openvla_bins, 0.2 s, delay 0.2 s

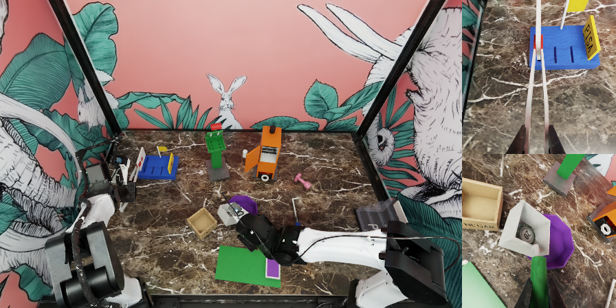R 50 222 833, -30 -9 95, 73 -67 16, 16. L -356 116 900, -1 -4 100, 100 5 1, 22. Camera 887, 2 -64 -77

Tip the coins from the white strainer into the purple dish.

128 128 128 129 128 129 0 128 128 128 128 128 128 24
